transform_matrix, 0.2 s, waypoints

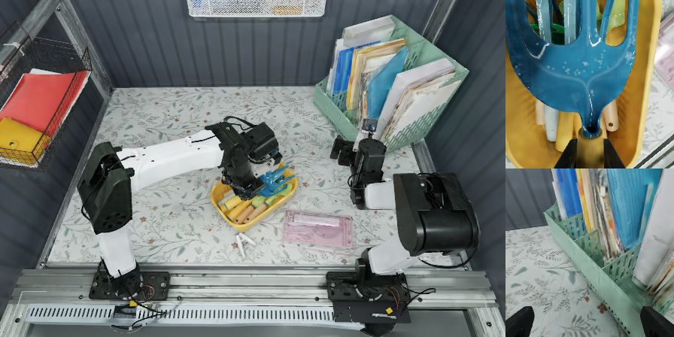R 385 -315 116, 94 -11 -32, -14 -99 -7, 90. L 216 -1 111, 8 -12 -99, -80 -60 1, 19. Camera -196 -37 840, 56 3 -83, 1 -100 -3
right matrix: 0.305 -0.140 0.942 0.385 -0.109 -0.988 -0.111 -0.315 0.946 -0.069 -0.317 0.116; gripper: 0.090
left matrix: 0.595 -0.799 0.084 0.216 -0.790 -0.601 -0.122 -0.001 0.148 0.006 -0.989 0.111; gripper: 0.019

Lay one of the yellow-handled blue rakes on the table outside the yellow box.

right matrix: 0.305 -0.140 0.942 0.385 -0.109 -0.988 -0.111 -0.315 0.946 -0.069 -0.316 0.116
left matrix: 0.822 -0.557 0.118 0.270 -0.536 -0.827 -0.173 0.091 0.193 0.079 -0.978 0.118; gripper: 0.000
